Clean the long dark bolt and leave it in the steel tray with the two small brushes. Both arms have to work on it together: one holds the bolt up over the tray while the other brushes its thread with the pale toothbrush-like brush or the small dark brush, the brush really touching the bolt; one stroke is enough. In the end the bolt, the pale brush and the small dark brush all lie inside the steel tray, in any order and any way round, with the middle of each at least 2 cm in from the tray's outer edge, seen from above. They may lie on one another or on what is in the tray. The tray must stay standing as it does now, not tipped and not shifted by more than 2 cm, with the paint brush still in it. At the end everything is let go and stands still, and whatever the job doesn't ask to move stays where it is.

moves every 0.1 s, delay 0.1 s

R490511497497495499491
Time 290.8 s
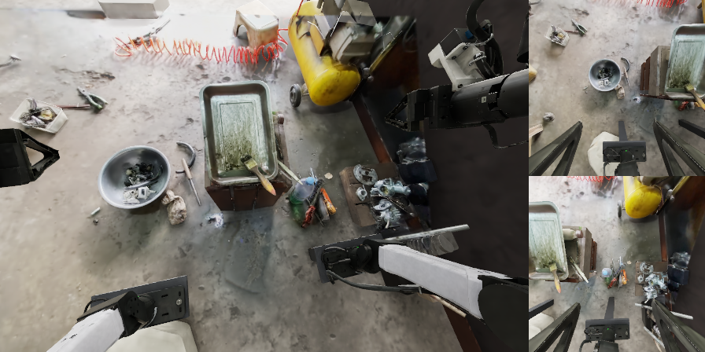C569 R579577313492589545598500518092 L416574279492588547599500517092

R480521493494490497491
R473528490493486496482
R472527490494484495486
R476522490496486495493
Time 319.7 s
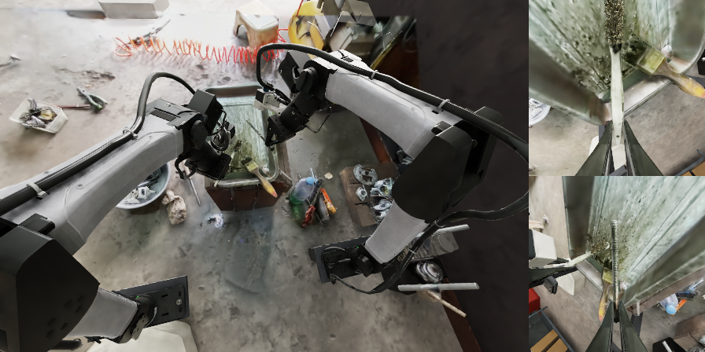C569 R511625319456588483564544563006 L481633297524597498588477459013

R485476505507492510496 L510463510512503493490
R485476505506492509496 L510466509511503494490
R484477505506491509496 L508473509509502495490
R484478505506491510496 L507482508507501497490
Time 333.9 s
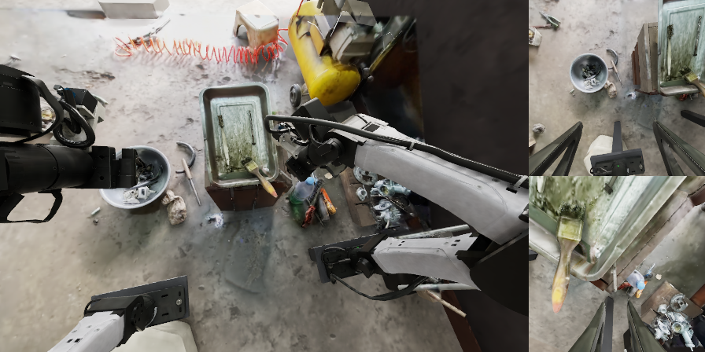C569 R532634306482597519567498574026 L435596287499592540600501502091

R501521495501498505500
R495518500501498505500
R496516499501499505500
R497516498499499503500
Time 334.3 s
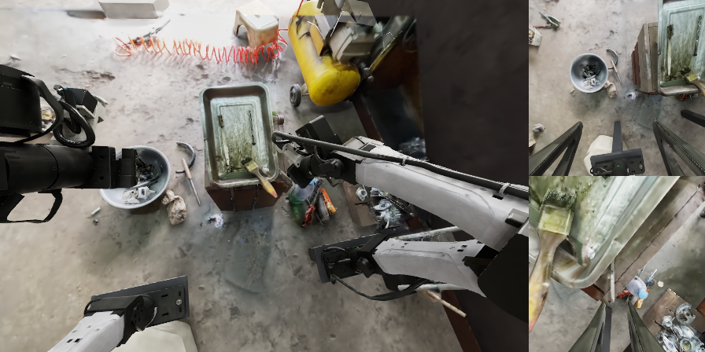C569 R533641305477595523567498575026 L435596287499592540600501502091

R497516498498499502500
R497515499498499502500
R497516498497499502500
R498517497496500501500
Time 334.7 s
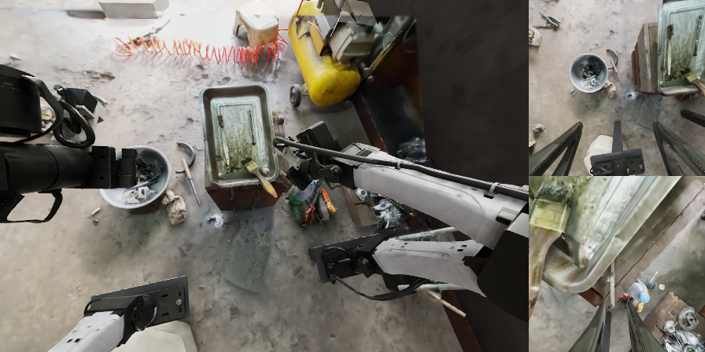C569 R533644305475594525566498575026 L435596287499592540600501502091

R498517498496500501500
R498517498497500501500
R498517498497500501500
R498514497496500501500
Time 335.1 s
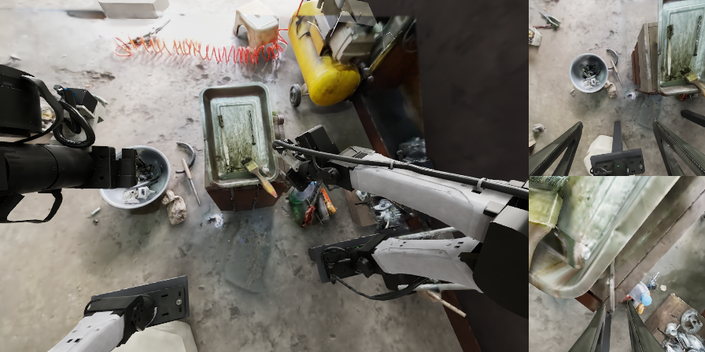C569 R533647305475594525566498575026 L435596287499592540600501502091

R498511498496500501500
R497509498497500501500
R497508498
R497508498497500501500
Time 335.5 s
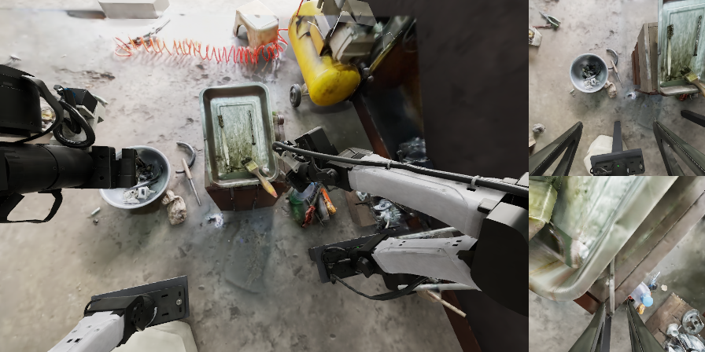C569 R534649305475594524566498575026 L435596287499592540600501502091

R497508499497500501500
R497506498
R498506498497500500474
R499506498498500500474
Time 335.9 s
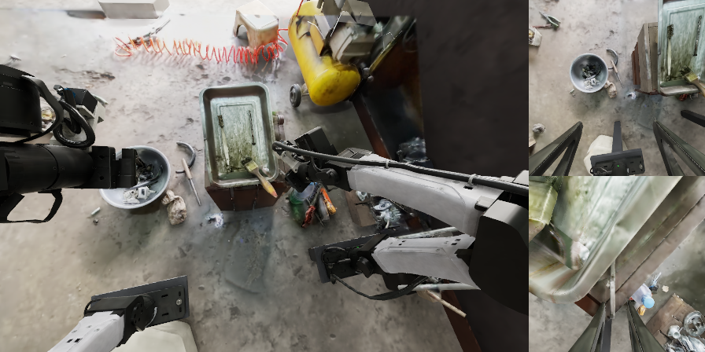C569 R533649305473594523566500575017 L435596287499592540600501502091

R502505500499500498492
R503505500499501497495
R503505500499501498495
R503505500499501498495
R503505500
R503505500
R503505500
R503505500
R503505500
R503505500
R503505500
R503505500
R503505500
R503505500
R503505500
R503505500
R503505500
R510497500
R516490499
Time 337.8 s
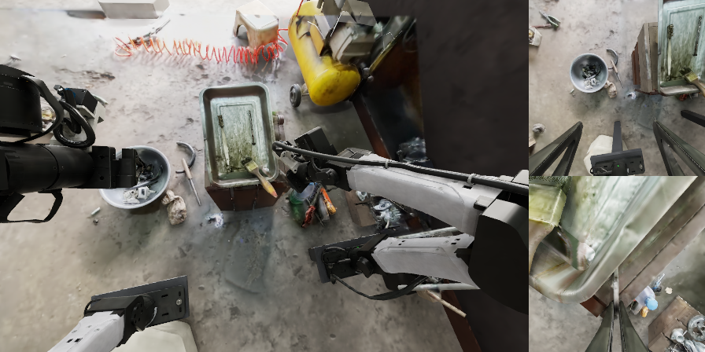C569 R532649304472593522565502576006 L435596287499592540600501502091

R528488500
R537488502
R531474503504499500495
R521460501504497501495
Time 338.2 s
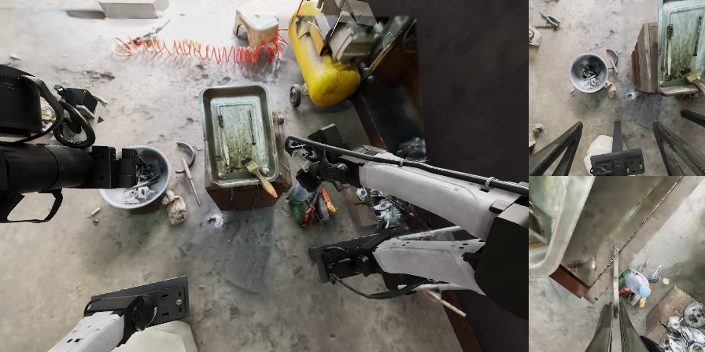C569 R541649304476595519568503573006 L435596287499592540600501502091

R505440506505496503495
R494423516508496504495
R477430527512502506495
R467446530514508507495
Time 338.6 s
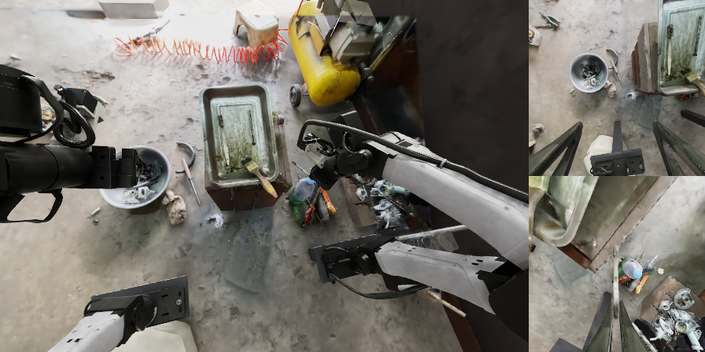C569 R547634303478596516567503574006 L435596287499592540600501502091

R470465521510511505495
R468476522508515504495
R465482525508517504495
R460484528509519504495
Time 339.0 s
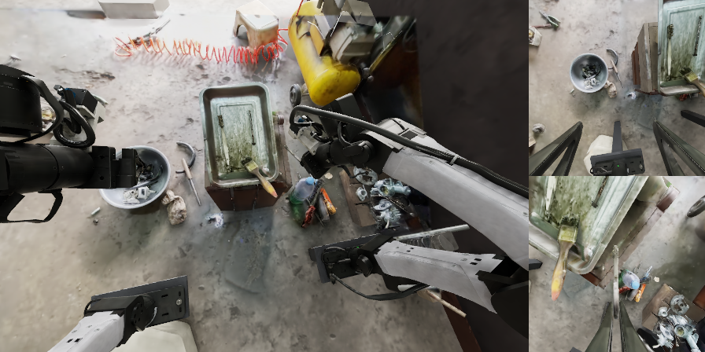C569 R537627308475594525572500569006 L435596287499592540600501502091

R473484522508516504495
R473483523508517504495
R469482525509518504495
R459482528510519505495
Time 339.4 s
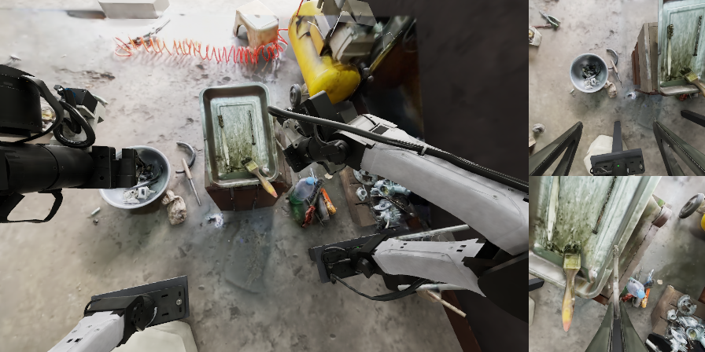C569 R527627313478592532581499559006 L435596287499592540600501502091

R471483522508515504495
R472482523509516505495
R467481526510517505495
R458481528511519506495
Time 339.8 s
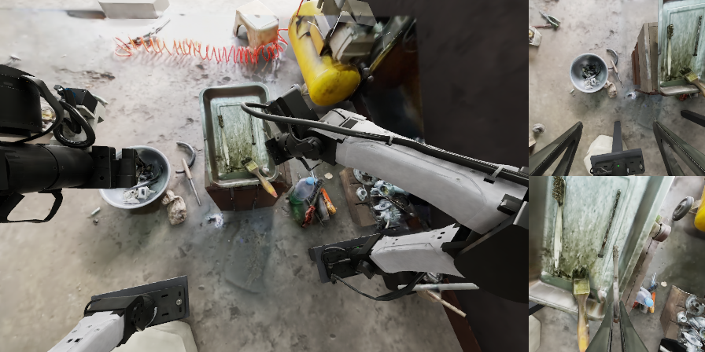C569 R517627318481590539588497548006 L435596287499592540600501502091

R470482522509515505495
R471483522510517505495
R467482525511518506495
R462484525511518506495
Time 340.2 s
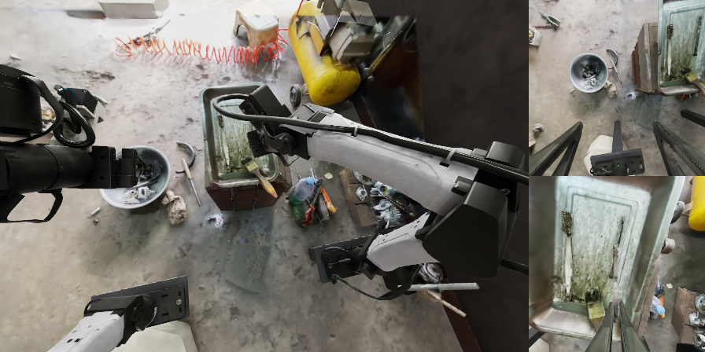C569 R506626323485587546593497536006 L435596287499592540600501502091

R469494521509516505495
R475500519508514504495
R482507515507510503495
R485512512507507504495
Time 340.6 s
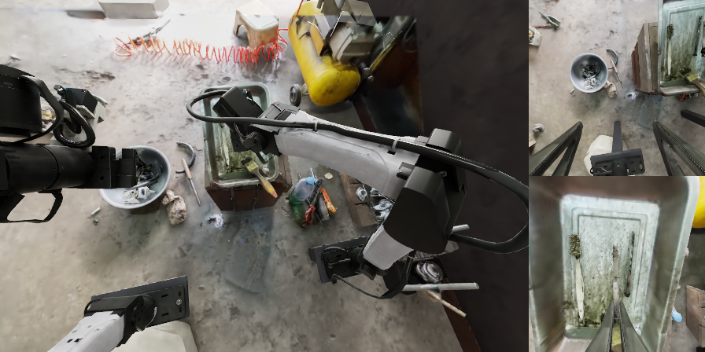C569 R497631328490585552597497524006 L435596287499592540600501502091

R489514509506504503495
R494520504504503501495
R499518499502502498495
R501510497
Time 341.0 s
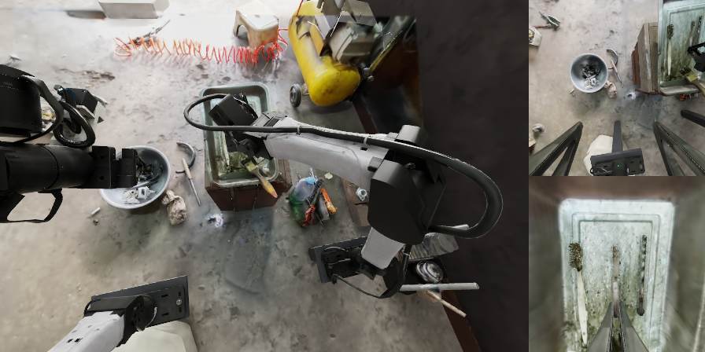C569 R494637331488582555598500521006 L435596287499592540600501502091

hold
R498494501503502501495
R498495500503502500517
R499495500503502500517
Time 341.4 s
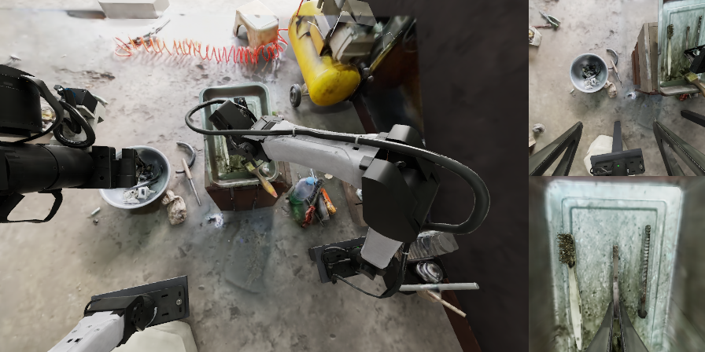C569 R494639331490583555598499521008 L435596287499592540600501502091

R499495500502502500512
R500496501
R500496501
R499497501
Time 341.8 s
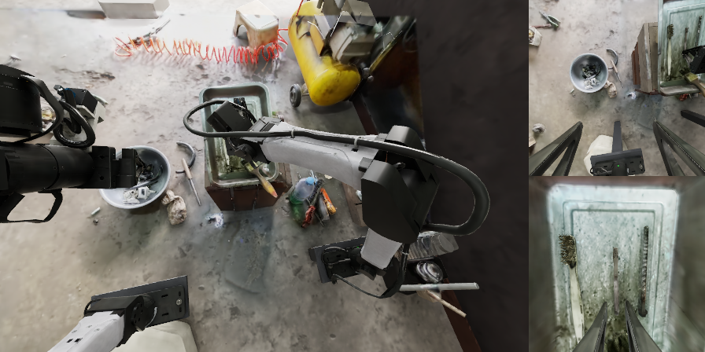C569 R494639330491582556598498519021 L435596287499592540600501502091

R501482499
R502467497
R503446497502499503500
R501423499505499507500
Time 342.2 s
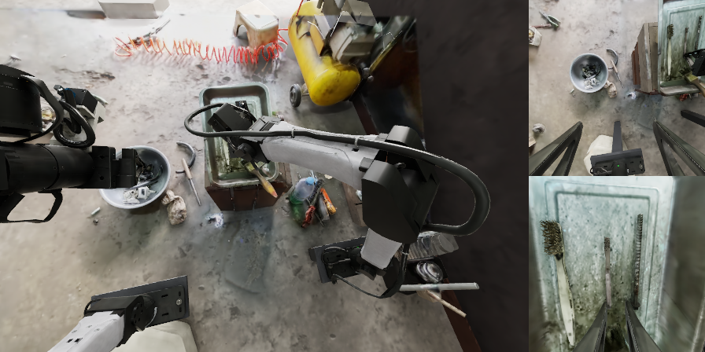C569 R497639328496585553598493519021 L435596287499592540600501502091

R512417498506499508523
R522422496506499508523
R532442494504499506537
R538460494502499504527
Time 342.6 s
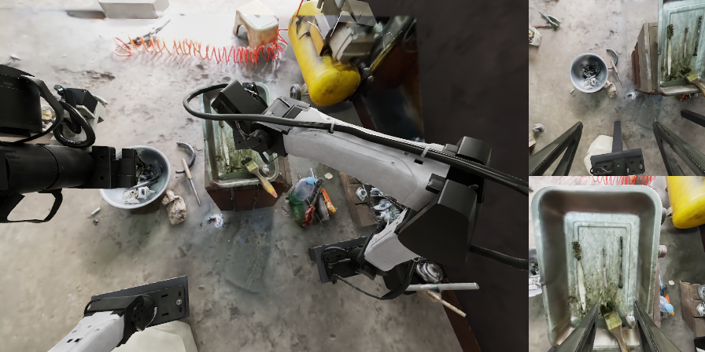C569 R502618326492582556598497518050 L435596287499592540600501502091

R540477491500498501513
R538484489499497500523
R534485488499497500522
R530484490499497501510
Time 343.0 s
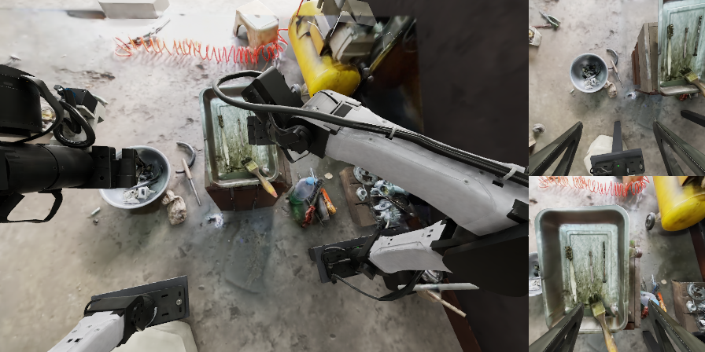C569 R514610324492581558599498517086 L435596287499592540600501502091

R525486492499497501500
R518491493499497501500
R515493493498497501500
R514494493498497501500
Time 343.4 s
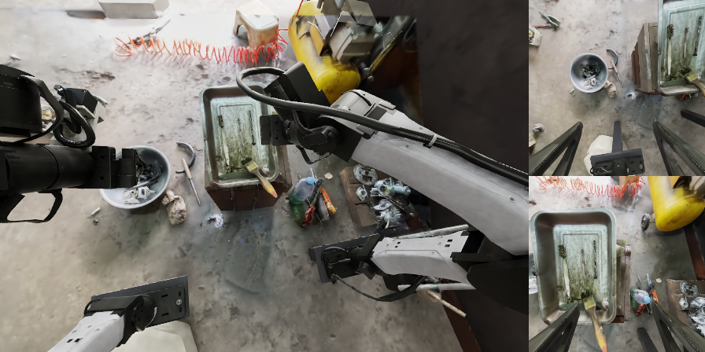C569 R521607322492581558599498517091 L435596287499592540600501502091

R514493494499497501500
R513492494499497501500
R512493494499497501500
R512494495499497501500
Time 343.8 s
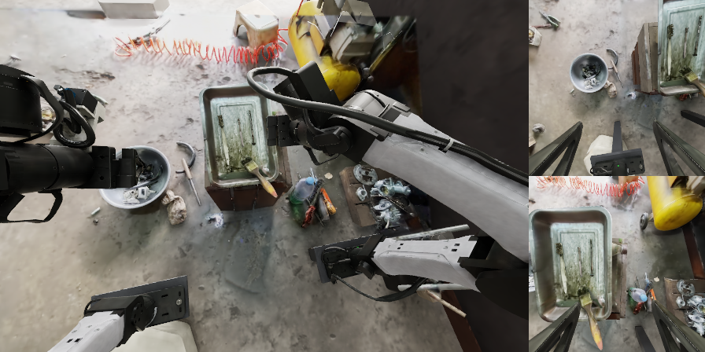C569 R524606321492581558598498517091 L435596287499592540600501502091

R512494494499498501500
R510494495
R507495495
R505497496499497501500
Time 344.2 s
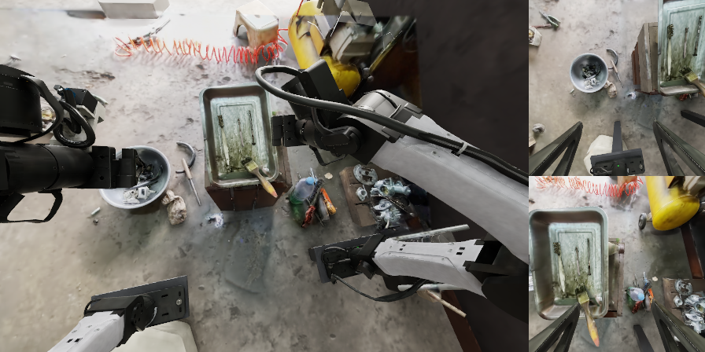C569 R527605321492581558599498517091 L435596287499592540600501502091

R504497496499497501500
R504497496499498501500
R504496497
R503497498
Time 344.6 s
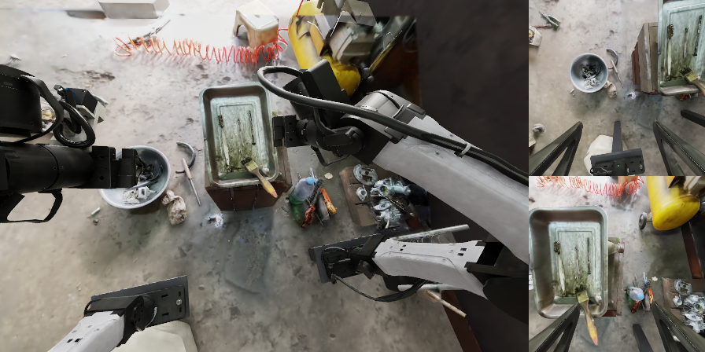C569 R527604320491581557598498518091 L435596287499592540600501502091

R502499498
R501501498
hold
hold
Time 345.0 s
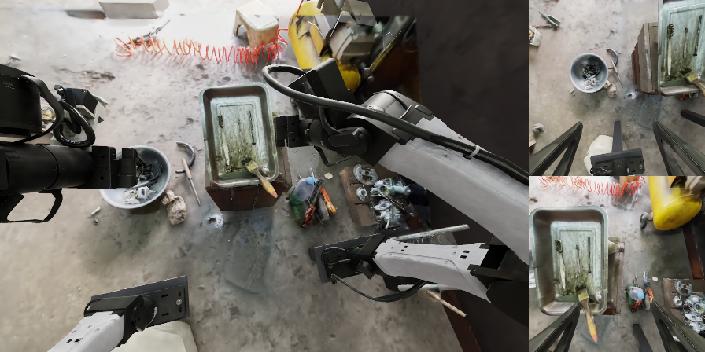C569 R528604320490582557598499519091 L435596287499592540600501502091

hold
hold
hold
hold
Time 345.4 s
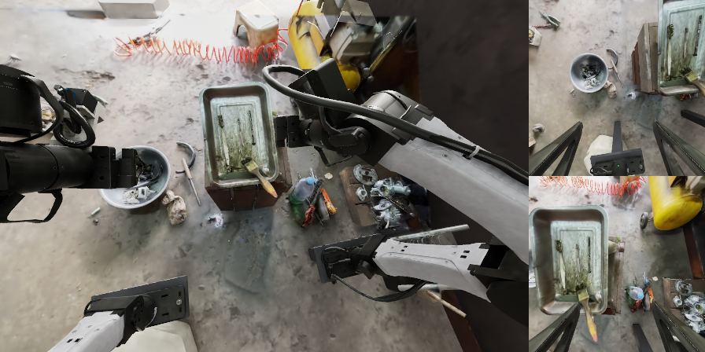C569 R528604320490582557598499519091 L435596287499592540600501502091

hold
hold
hold
hold
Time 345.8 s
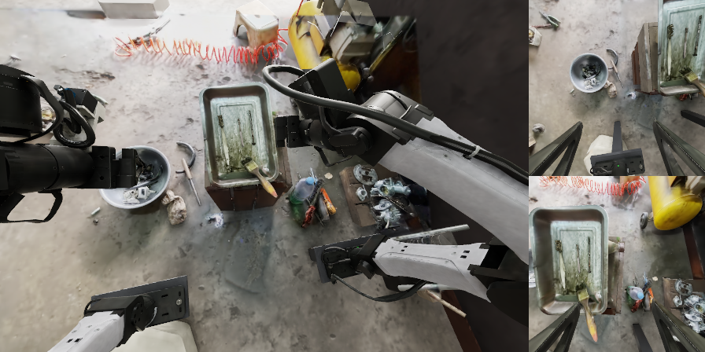C569 R528604320490582557598499519091 L435596287499592540600501502091

hold
hold
hold
hold
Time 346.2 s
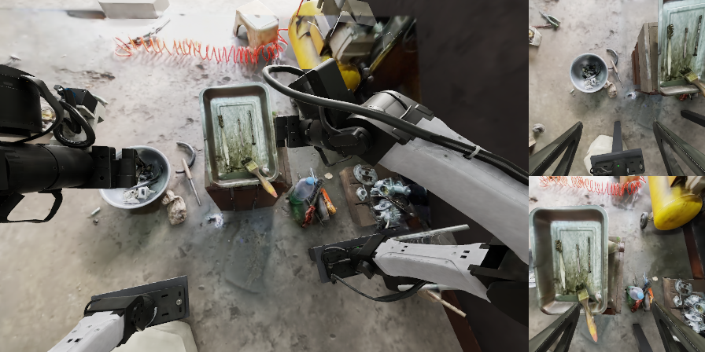C569 R528604320490582557598499519091 L435596287499592540600501502091

done
